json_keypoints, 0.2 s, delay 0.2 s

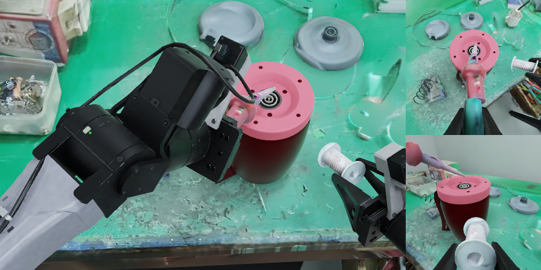R 369 -195 173, 83 54 -16, 54 -84 -1, 41. L 371 -6 286, 59 -38 -71, -53 -85 1, 21. Camera -2 3 855, 54 2 -84, 1 -100 -1
{"right": {"points": [270.0, -259.7, 191.9, 352.7, -169.4, 172.9, 386.0, -220.9, 172.2]}, "left": {"points": [299.6, 39.2, 371.4, 359.8, -23.6, 286.2, 381.6, 10.9, 286.0]}}

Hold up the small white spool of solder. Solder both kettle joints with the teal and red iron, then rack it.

{"right": {"points": [270.0, -259.6, 191.9, 363.9, -186.8, 172.7, 374.8, -203.6, 172.5]}, "left": {"points": [296.2, 41.9, 369.3, 361.1, -9.4, 281.8, 371.6, 7.6, 282.0]}}
